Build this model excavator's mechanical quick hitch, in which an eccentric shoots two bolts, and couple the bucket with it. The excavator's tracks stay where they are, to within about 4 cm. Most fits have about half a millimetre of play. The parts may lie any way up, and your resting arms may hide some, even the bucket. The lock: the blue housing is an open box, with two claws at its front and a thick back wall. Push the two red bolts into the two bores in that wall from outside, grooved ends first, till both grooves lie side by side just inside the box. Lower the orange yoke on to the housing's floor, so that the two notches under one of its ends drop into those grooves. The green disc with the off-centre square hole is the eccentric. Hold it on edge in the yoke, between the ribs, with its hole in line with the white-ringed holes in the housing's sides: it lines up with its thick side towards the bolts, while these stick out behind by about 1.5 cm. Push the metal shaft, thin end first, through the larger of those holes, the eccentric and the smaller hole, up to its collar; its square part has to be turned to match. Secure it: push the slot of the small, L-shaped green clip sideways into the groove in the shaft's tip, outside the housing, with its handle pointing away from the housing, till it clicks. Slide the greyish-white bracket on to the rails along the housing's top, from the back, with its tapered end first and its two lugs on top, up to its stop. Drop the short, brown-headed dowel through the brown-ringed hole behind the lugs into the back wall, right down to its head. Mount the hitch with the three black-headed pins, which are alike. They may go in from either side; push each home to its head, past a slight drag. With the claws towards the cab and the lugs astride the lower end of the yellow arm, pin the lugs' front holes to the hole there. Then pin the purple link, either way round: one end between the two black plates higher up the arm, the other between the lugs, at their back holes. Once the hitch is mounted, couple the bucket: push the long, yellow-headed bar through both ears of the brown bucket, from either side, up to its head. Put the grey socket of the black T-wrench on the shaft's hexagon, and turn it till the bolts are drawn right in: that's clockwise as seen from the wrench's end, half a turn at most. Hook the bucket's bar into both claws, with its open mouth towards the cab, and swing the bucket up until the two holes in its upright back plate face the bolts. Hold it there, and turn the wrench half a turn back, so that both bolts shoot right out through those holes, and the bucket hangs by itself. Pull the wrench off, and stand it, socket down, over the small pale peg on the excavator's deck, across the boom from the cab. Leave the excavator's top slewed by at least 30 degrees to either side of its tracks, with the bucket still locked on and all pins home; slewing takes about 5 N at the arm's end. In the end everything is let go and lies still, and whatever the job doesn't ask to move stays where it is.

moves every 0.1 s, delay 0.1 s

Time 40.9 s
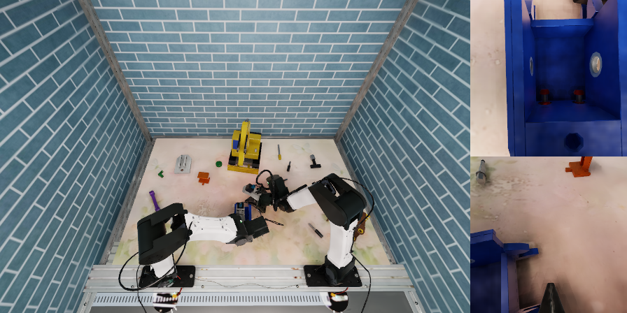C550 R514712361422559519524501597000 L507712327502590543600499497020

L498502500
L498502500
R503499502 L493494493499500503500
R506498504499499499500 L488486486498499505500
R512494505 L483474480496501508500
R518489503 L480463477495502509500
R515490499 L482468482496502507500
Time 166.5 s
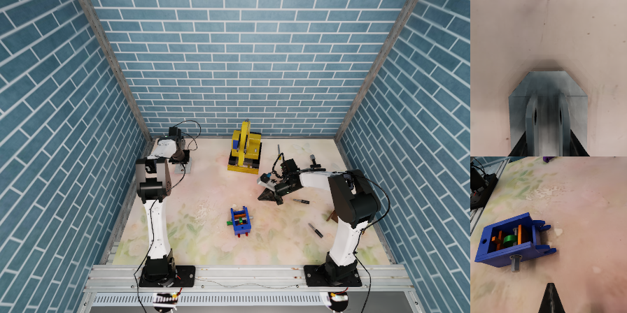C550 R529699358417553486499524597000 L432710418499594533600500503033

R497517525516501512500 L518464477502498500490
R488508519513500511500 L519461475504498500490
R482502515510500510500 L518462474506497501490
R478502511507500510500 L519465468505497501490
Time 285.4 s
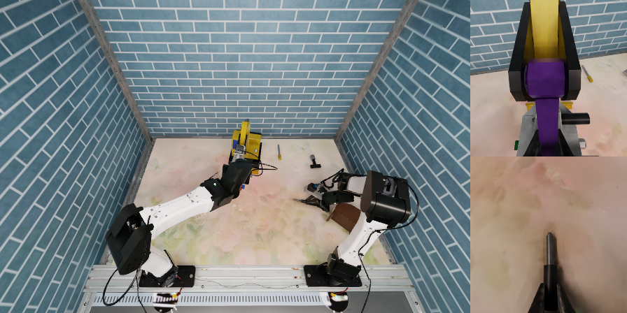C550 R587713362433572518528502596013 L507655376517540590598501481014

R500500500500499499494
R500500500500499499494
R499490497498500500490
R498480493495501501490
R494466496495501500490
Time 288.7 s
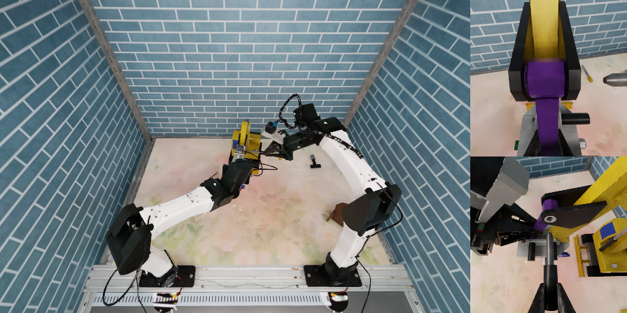C550 R530640375426566511517503598013 L507655376517540590598501481014

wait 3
R498499501 L500500499
R495499501 L500499499
R495499502
R493501502
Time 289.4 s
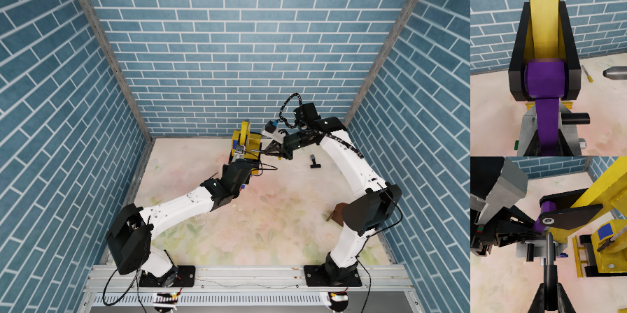C550 R530639376426566512518502598013 L507655376517540590598501481014

R490503501 L500498499
R490505501 L500498499
R491506502
R493506502
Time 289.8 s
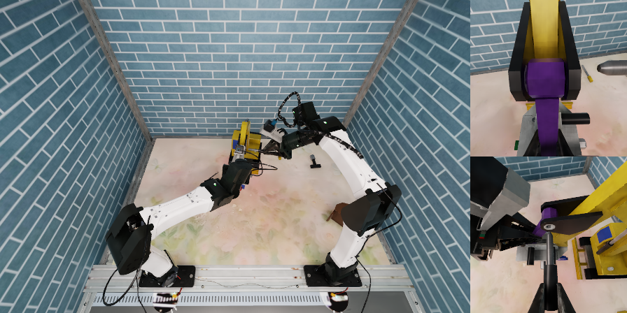C550 R528638375425565513518501598013 L507655376517540590598501481014

R495506502
R495506501
R496506501
R496506501
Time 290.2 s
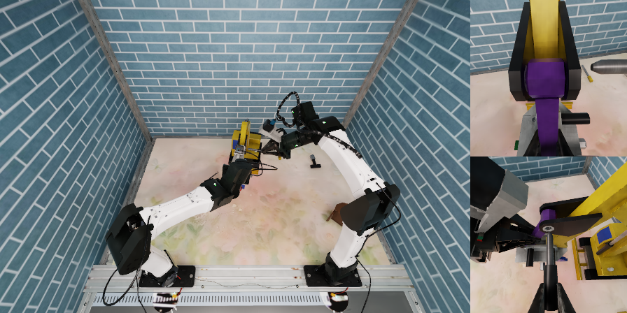C550 R528638376425565513518501598013 L507655376517540590598501481014

R497505501
R498504501
hold
hold
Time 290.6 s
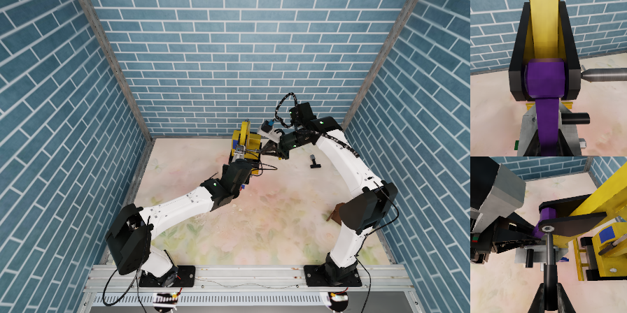C550 R527640376426566512518502598013 L507655376517540590598501481014

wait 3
R499499500
hold
R498499500
R497500501
R496500501
R494501502
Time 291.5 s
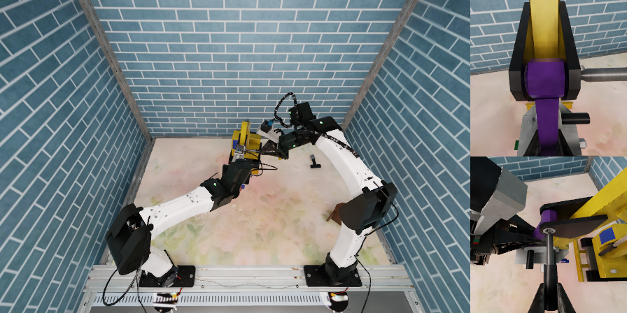C550 R526639376426566512517502598013 L507655376517541590598501481014

R493501502
R492502502
R492502502
R492501503
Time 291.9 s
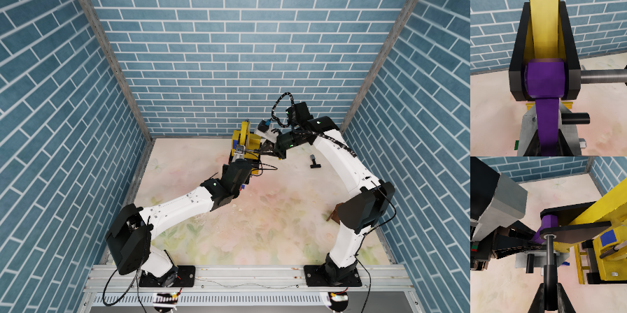C550 R524640376426566512517502598013 L507655376517541590598501481014

R493500503
R494500502
R493500502
R494501502
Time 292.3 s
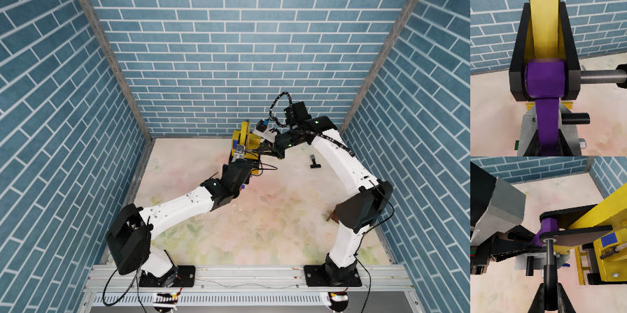C550 R523639377426567512518503598013 L507655376517541590598501481014

R494501502
R494501502
R494501502
R494501502
R494501502
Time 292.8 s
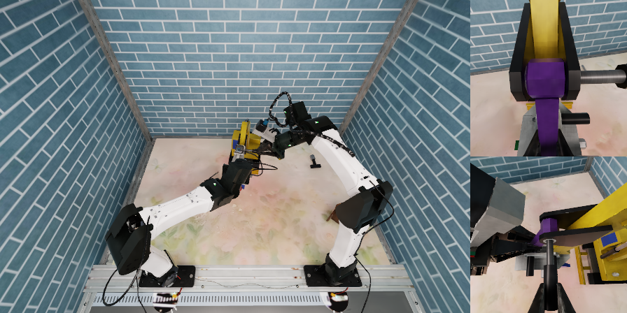C550 R523639377426567512519503598013 L507655376517541590598501481014

R495501502
hold
R503500500
R503500500
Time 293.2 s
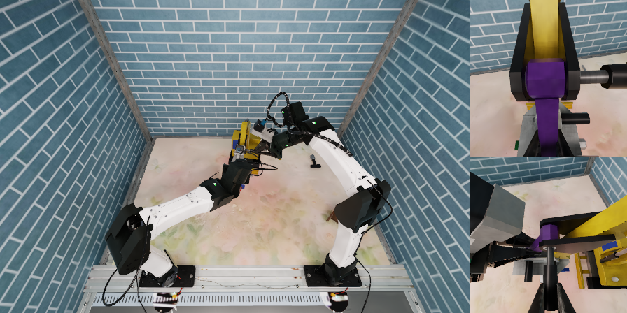C550 R521640377426566512517501598013 L507655376517541590598501481014

R502500500
R502500500
R502500500
R502500499
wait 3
R499500499
R497500499
R495500500
R494500501
R493500503
R492500503
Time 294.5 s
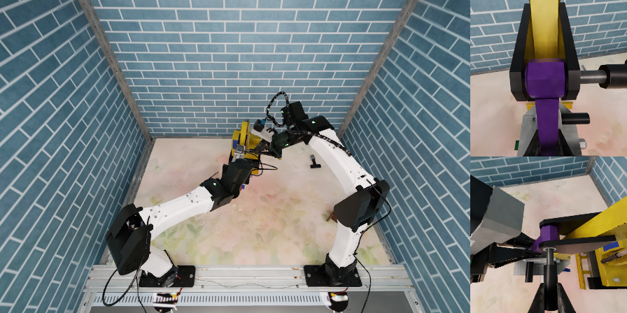C550 R520640377426566511517503598013 L507655376517541590598501481014

R490500504
R489500504
R489500504
R490500504
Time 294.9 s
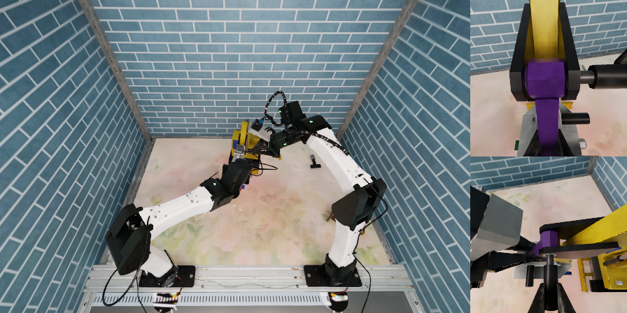C550 R518640377425566510517504598013 L507655376517541590598501481014

R492500504
R493500504
R494500503
R495500503503501499490
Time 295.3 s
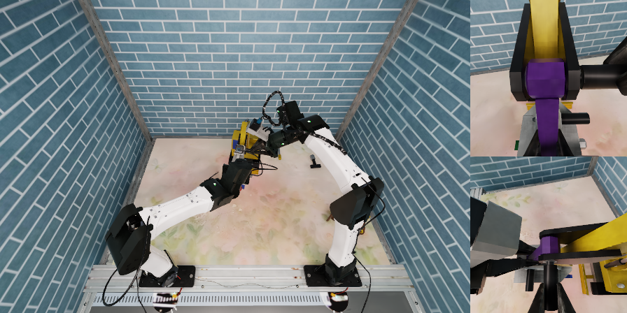C550 R517640378425565510517505598013 L507655376517541590598501481014

R496500503503501499490
R496500503503501499490
R496500503503501499490
R497500503503501499490
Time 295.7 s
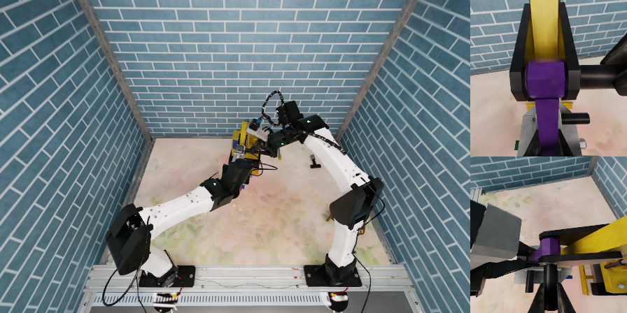C550 R516640378425565510517505598013 L507655376517541590598501481014

R499500503
R499500503
R499500503
R499500503
R499500503
R499500503
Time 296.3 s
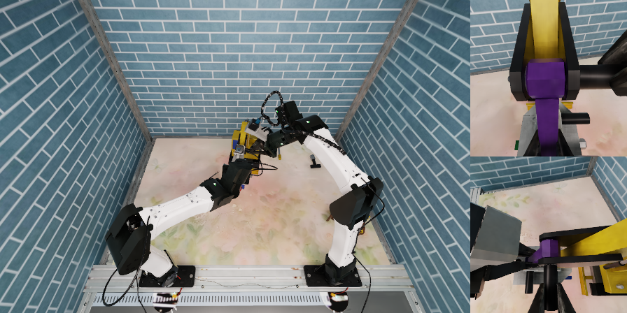C550 R516640378425566511517504598013 L507655376517541590598501481014

R499500502
R499500502
R499500502
R500500503
R500500503 L501500500500501500523
R500500502 L501500500500501500523
R500500502 L501499501501501499518
R501501502 L495495509503497497500
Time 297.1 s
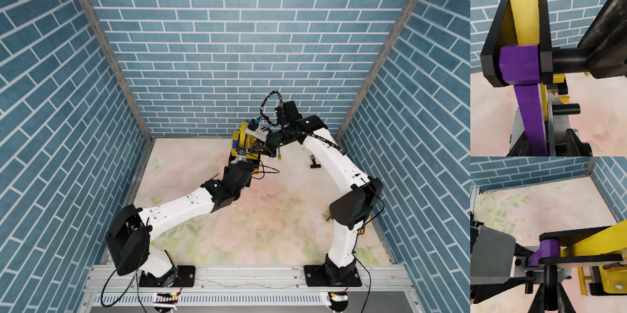C550 R516640378426566511518503598013 L509657373519544588597503477035

R501500502 L495494510503496497500
R501500502 L496494508503497497500
R504501501500500500490 L494492499503497498500
R507501501499500500490 L492491489502497499500
